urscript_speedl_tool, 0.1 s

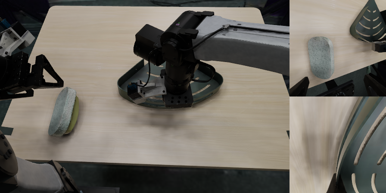R 65 527 298, 1 100 -1, -6 1 100, 2. L -232 404 274, 44 87 21, 90 -44 -5, 92. Camera 555, -2 85 52, 100 2 0

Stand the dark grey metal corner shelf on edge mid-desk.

speedl(in_tool([0.019, 0.015, -0.103, 0.17, 0.40, 0.15]), a=5) # right
rq_move(255) # right
speedl(in_tool([0.000, 0.000, 0.000, 0.00, 0.00, 0.00]), a=5) # left
rq_move(8) # left
